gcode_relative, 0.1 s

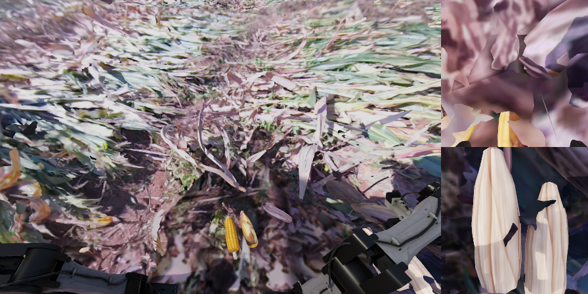R 142 -529 407, 3 -23 -97, 2 -97 23, 68. L -9 540 113, 18 -11 -98, -26 -96 6, 68. Camera -113 -19 1023, 70 5 -71, 6 -100 -1

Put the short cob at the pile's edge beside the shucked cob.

T1 G91 G1 X0.0 Y0.0 Z0.0 A0.0 B0.0 C0.0 S67.4
T2 G91 G1 X-3.2 Y0.8 Z-0.4 A-0.2 B0.0 C0.7 S68.6
